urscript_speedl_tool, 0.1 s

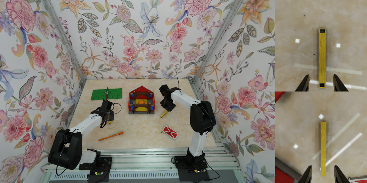R 244 802 500, 12 98 13, 68 1 -73, 34. L -218 808 431, -7 88 47, 99 0 13, 35. Camera 872, 1 76 65, 100 -1 0

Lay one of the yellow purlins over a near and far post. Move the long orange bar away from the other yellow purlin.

speedl(in_tool([-0.009, 0.004, 0.058, 0.00, 0.00, 0.00]), a=5) # right
rq_move(162) # right
speedl(in_tool([0.000, 0.000, 0.000, 0.00, 0.00, 0.00]), a=5) # left
rq_move(154) # left
